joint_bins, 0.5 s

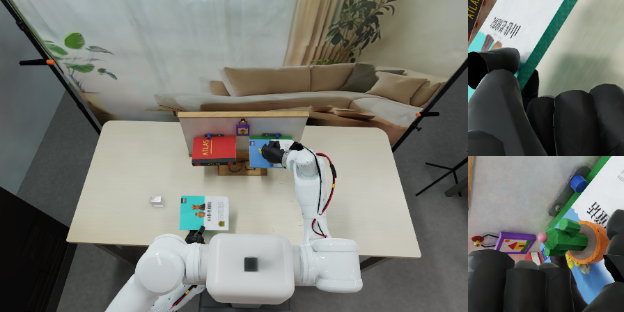R joints -75 -83 86 -104 153 -42 -69, 546 -122 236, 71 -20 -68, -28 -96 -1, 57, tips -22 -118 200, -18 -186 197, -20 -127 109, -5 -129 101, 11 -124 92. L joints 140 -52 -61 -122 -44 -22 47, 227 191 96, 95 -23 19, 22 11 -97, 10, tips -17 128 185, -22 148 180, -34 122 110, -15 126 104, -3 128 97. Camera -146 24 1277, 52 2 -85, 1 -100 -2

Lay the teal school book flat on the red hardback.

129 129 127 128 128 127 126 161 128 128 128 128 128 128 128 128 128 128 128 128 128 128 128 103 110 130 111 136 163 161 0 128 128 128 128 128 128 128 128 128 128 128 128 128 128 128
